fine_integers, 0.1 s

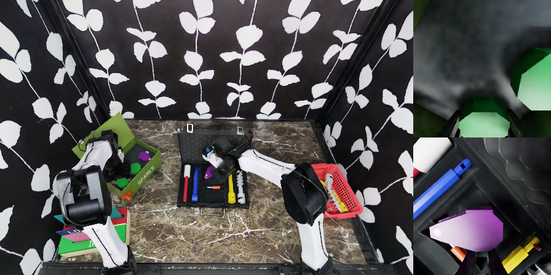R 371 -6 57, 23 25 -94, 72 -69 -1, 11. L 335 391 71, 1 0 -100, 23 -97 0, 50. Camera -114 51 893, 64 -1 -77, 0 -100 1
37111,-649,5666,-27232,-11603,-4746,1146,33495,39119,7087,-31186,-3668,-100,4961

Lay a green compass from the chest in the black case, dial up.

37126,-814,3795,-27491,-11651,-4371,0,33492,39118,7089,-31182,-3694,-99,725
